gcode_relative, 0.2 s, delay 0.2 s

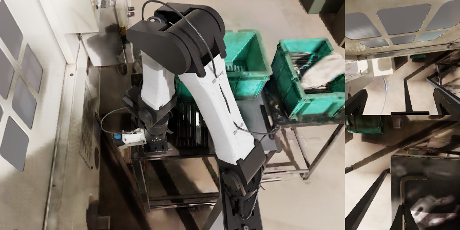R 207 -362 14, 11 0 -99, 12 -99 1, 4. L 272 232 471, 49 -1 -87, -1 -100 0, 92. Camera 157 5 776, -1 -54 -84, -100 0 1

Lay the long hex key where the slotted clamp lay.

T1 G91 G1 X0.4 Y-0.2 Z1.5 A-0.2 B-0.3 C0.0 S26.0
